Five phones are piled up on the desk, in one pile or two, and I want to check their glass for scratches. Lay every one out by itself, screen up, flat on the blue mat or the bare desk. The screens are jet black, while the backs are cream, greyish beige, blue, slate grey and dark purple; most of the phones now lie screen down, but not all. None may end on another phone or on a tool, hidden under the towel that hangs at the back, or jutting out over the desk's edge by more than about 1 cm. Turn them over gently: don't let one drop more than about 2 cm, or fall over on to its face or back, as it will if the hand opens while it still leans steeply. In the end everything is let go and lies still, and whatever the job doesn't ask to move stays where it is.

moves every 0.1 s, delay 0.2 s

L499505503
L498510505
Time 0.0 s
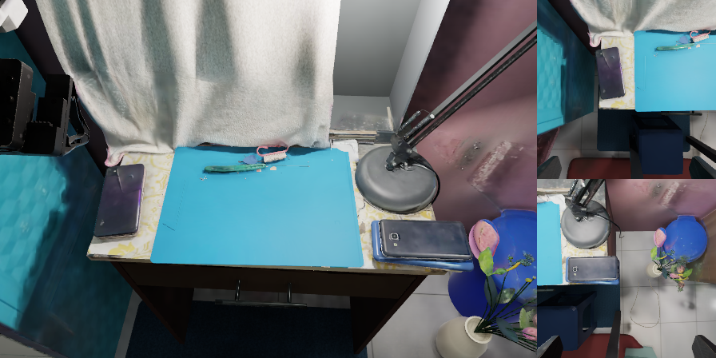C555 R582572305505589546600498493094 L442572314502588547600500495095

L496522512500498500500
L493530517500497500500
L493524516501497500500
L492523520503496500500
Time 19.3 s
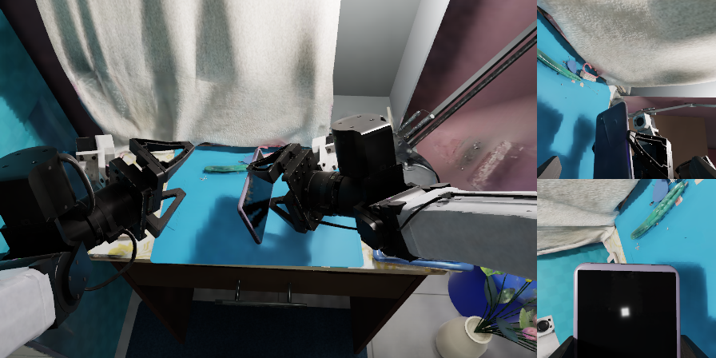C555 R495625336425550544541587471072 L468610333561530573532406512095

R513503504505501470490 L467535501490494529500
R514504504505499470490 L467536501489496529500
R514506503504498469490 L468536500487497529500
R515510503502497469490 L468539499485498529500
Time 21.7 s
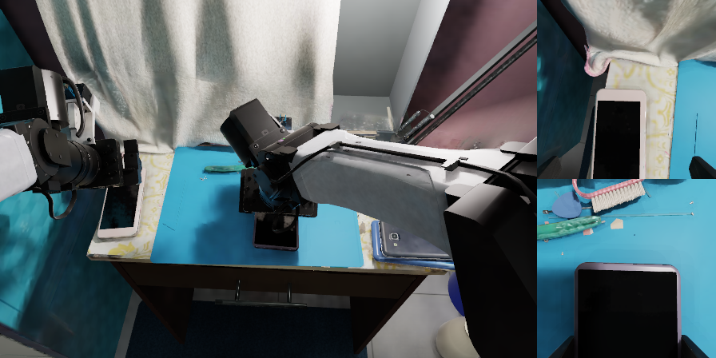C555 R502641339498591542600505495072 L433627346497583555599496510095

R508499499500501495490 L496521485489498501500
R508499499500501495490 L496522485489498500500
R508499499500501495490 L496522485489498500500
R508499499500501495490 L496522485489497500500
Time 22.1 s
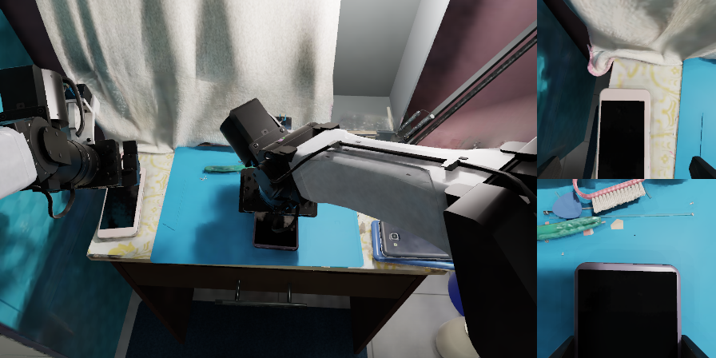C555 R502641340498591542600505495072 L432627346496584554600498510095

R507499500500500495490 L496523484489497500500
R505498500500500497490 L497523484490497500500
R503499501 L497523485490497500500
L497523485490497500500
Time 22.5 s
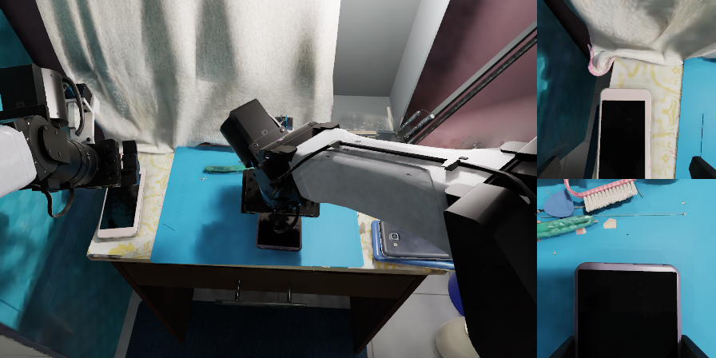C555 R503640339501591542600501494072 L432627346496584554600498509095

L497523485490497500500
L497523485490497500500
R500500500 L500500500500500500500
L500500500
L500497501
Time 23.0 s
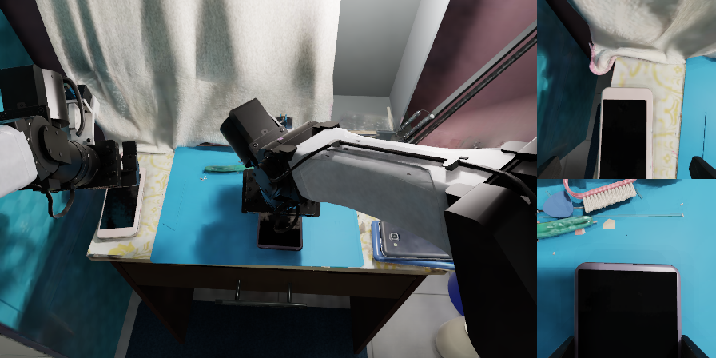C555 R503640339502591542600501495072 L432628345495585553599499510095

L500498500
L499504496498499500500
L498514488493498500500
L498519484490498499500
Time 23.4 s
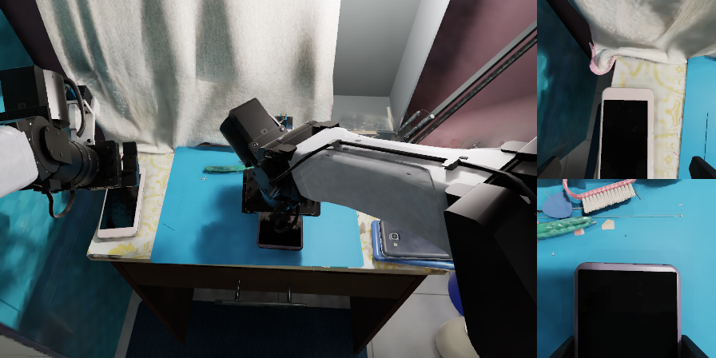C555 R503640339502591542600500495072 L432628346495584553599499510095

L498519484491498499500
L499516487492498499500
L499512490494498499500
L499511491495499499500
L499510491495499500500
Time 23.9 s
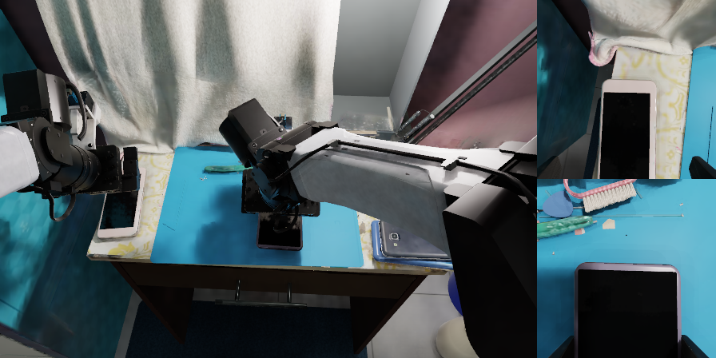C555 R503640339502591542600500495072 L432630344495587550599499511095

L499509492496499500500
L500509492496499499500
L500509492496499499500
L500509492496499499500
L500509492496499499500
L500509492496499499500
L500509492496499499500
L499509492496499499500
L499509492496499500500
L500509492496499500500
L500509492496499499500
L501509493496499499500
R500502500 L501512492496500499500
R501505500 L501515493496500499500
R501510500 L502523492496501499500
R501516500 L503530493497502500500
R502519500 L503532494498502500500
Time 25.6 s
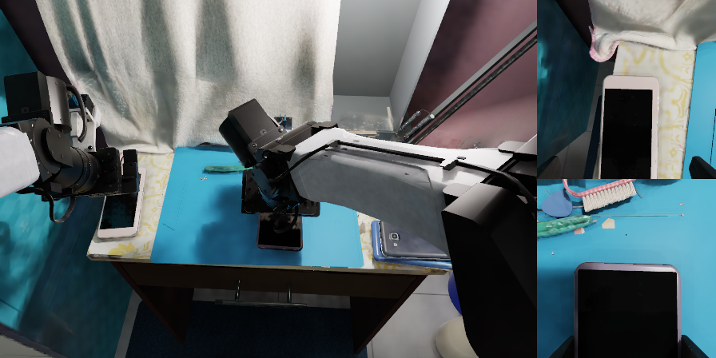C555 R503641339502591542600500495072 L431632343495587548599499511095

R503520499499500501490 L502528497
R503517498 L502520500
R503512499 L502516501
R503508499 L502514501
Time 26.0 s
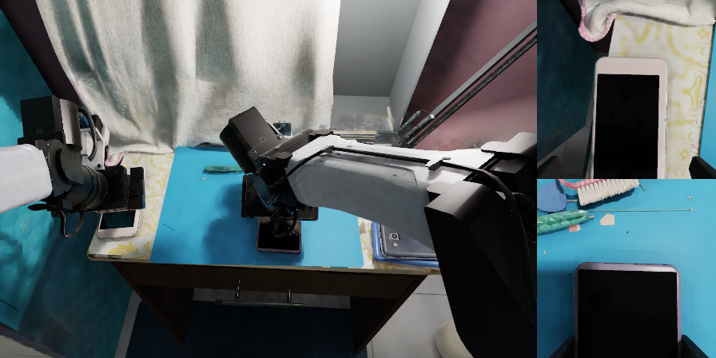C555 R503645340502591542600500495072 L432640341496589546599499510095

R503507498 L502515499
R504507498 L502514498
R504507497 L502514497
R504507497 L502514498
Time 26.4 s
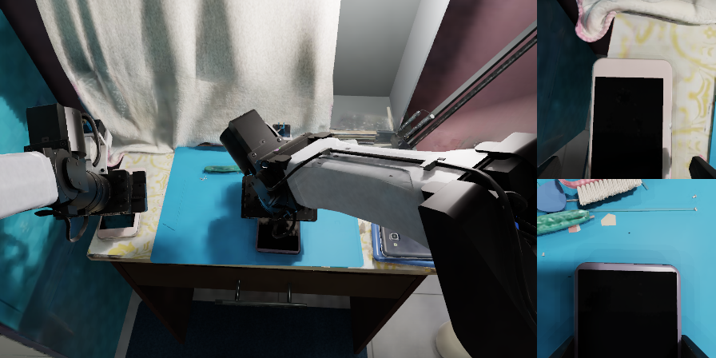C555 R503645340502590543600501495072 L432643342495588547599500510095

R504507497 L503515497
R504507497 L503513496
R504507497 L503510496
R504507497 L502507497
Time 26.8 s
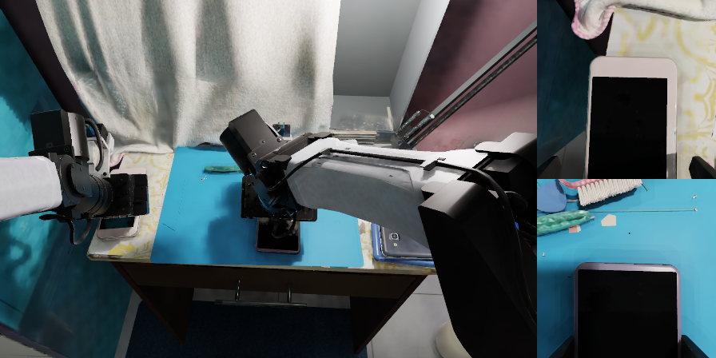C555 R503645340502590543600501495072 L432646342495588547599500510095

R503506497 L502507497
R501503498 L502507496
L503507496
L503507495
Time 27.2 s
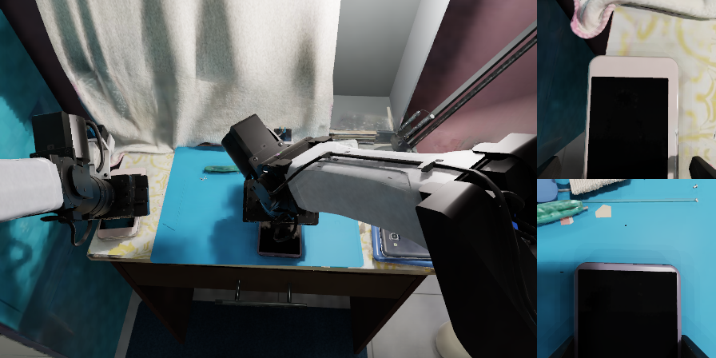C555 R503647339502591542600500495072 L432646342495588548599500510095

L503507495
L502507495
L503507495
L503507495
L503507495
